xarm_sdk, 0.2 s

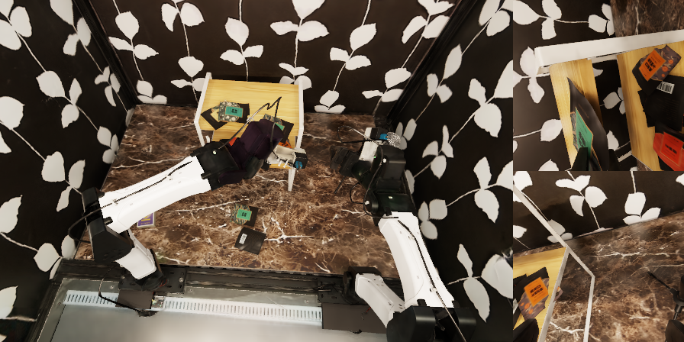R 348 -259 258, 88 23 -42, 6 -93 -37, 94. L 328 -31 340, 83 -29 -47, -44 17 -88, 10. Camera -117 -13 890, 52 2 -85, 6 -100 1
right.set_servo_cartesian([348.1, -259.5, 258.1, -139.1, -56.0, -31.8])
right.set_gripper_position(850)
left.set_servo_cartesian([328.0, -30.6, 340.2, -118.2, 0.4, -109.8])
left.set_gripper_position(87)

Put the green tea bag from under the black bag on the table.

right.set_servo_cartesian([348.1, -259.4, 258.3, -139.1, -56.0, -31.7])
left.set_servo_cartesian([325.1, -32.7, 361.3, -113.4, 0.1, -110.2])
left.set_gripper_position(0)
